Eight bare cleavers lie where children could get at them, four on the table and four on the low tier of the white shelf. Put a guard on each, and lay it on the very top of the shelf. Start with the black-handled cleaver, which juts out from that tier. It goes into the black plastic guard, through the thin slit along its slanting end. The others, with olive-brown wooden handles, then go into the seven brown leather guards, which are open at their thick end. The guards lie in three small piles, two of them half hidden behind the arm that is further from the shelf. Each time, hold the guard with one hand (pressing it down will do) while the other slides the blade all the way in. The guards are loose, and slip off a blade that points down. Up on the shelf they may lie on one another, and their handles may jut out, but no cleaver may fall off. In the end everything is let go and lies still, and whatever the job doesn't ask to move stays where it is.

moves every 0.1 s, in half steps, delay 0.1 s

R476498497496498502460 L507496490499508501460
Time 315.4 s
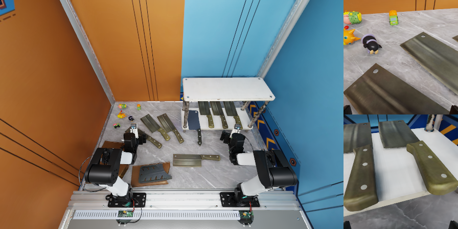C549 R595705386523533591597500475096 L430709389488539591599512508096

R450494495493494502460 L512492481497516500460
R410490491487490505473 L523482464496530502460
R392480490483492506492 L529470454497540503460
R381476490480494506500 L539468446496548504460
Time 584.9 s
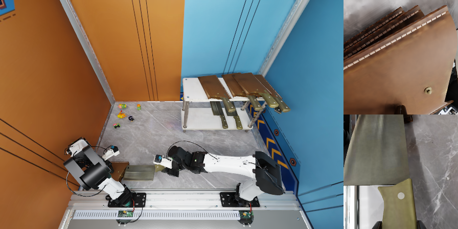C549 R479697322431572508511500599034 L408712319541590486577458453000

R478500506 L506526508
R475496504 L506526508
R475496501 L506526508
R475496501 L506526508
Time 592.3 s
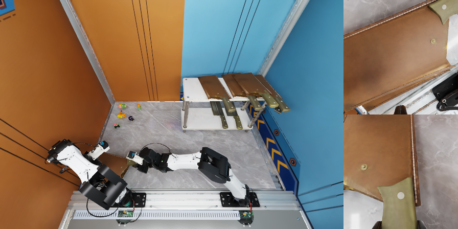C549 R438708339416552519522500598034 L399689321515596522581501442000

R567342636531532561490 L505488510507504496500
R575344627532532554490 L503488508506502497500
R584350621533534550490 L503488508506500497500
R592350613533534544490 L503488508506500497500
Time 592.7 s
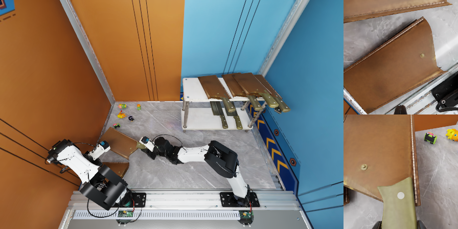C549 R450698360414534537539497592035 L399689321516596522581500441000

R600346604534536540490 L502490510506500497500
R608338589532536536490 L502490510506500497500
R615330576532538533490 L502490510506500497500
R619320554529536527490 L502490510506500497500
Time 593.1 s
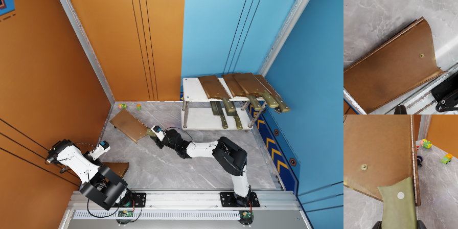C549 R465686375419522555555493583035 L400688321516596522581500441000

R620316535525536523490 L502490510506500497500
R622320513519534518490 L502490507
R624336498512532511490 L502494504
R630362490504532504490
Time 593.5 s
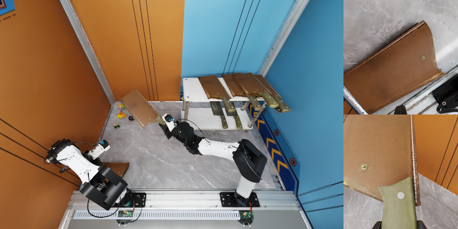C549 R481660379427509568567492573035 L400687322516596525581502441000

R634388491499534499490
R638410492491536495490
R643420493488536492490
R647416495486536492490
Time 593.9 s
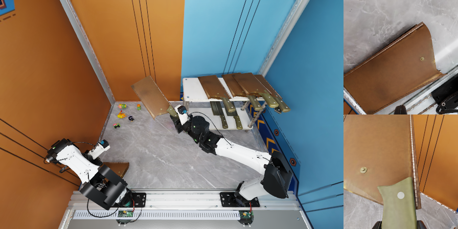C549 R499644377437511577577491563035 L400687322517595525580501441000

R650404492487538496490
R655398489487538499490
R659404487487538502490
R662418490483538501490
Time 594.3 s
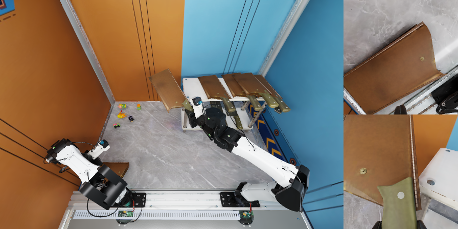C549 R520630377451518585586492551035 L400687322517595525580501441000

R662434493480536498490
R663450498477536498490
R660462498474532498490
R656474500472530501490
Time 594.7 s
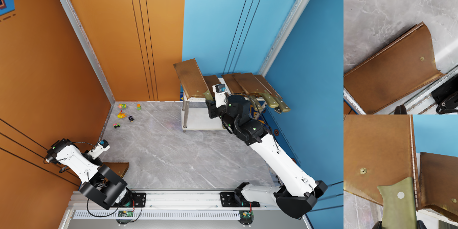C549 R546620380471527592595495531035 L400687322517595525580501441000

R646482505469526501490
R638504513465522503490
R631526518458520502490
R607558514455514502490
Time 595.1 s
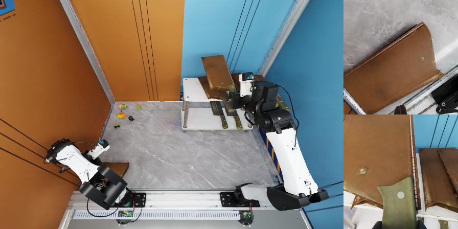C549 R574615384489539591599500512035 L400687322517595525580501441000

R582578508453510503490
R538590500458500502490
R507590493465494500490
R490570490473490500490
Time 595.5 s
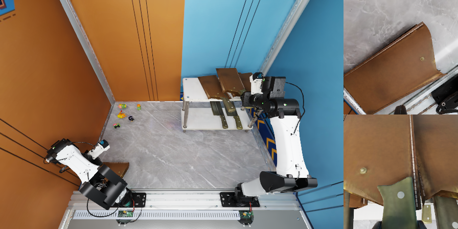C549 R586629387496560580600503503035 L400687322517595525580501441000

R490558490479492499490
R491546495484492499490
R491544497484494499490
R492544503484494499490
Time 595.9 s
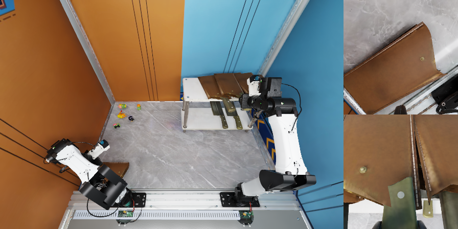C549 R586630387495561579600503504035 L400687322517595525580501441000

R492544506484494499490
R492544506484494499490
R493542502484494499490
R494542500484496499490
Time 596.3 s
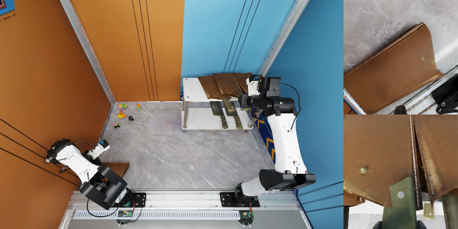C549 R585631388494561579600503505035 L400687322517595525580501441000

R494540497484496499490
R494540497484496499490
R494540497484496499490
R494540497483496498490
R494540497483496498490
R496540496484496499490
R496540493484496499490
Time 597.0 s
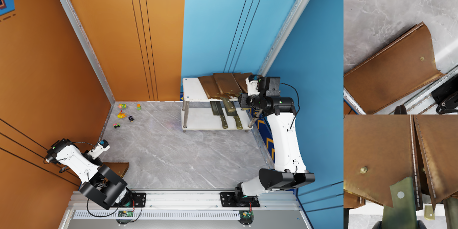C549 R585631389494561579600503505035 L400687322517595525580501441000

R496540493484496499490
R496540493484496499490
R496540493484496499490
R496540493484496499490
R496540493484496499490
R496538493484496499490
R496538493484496499490
R496538493484496499490
R497536492484496499490
R496538493484496499490
R497536492486496498490
R497536492486496498490
R505514486493500496526
R513492480500504494526
R513492480500504494523
